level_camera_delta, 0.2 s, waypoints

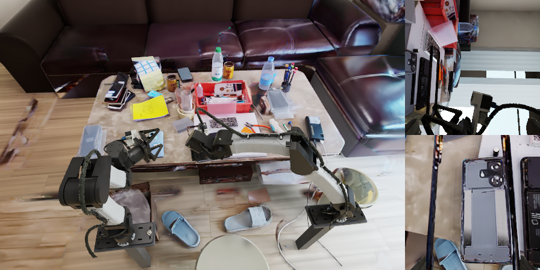R -1 812 597, -23 77 59, 96 9 26, 74. L -174 724 592, 69 1 72, -1 -100 2, 92. Camera 901, 0 76 65, 100 0 0

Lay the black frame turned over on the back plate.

R512517499501501489484 L500500500500500500501
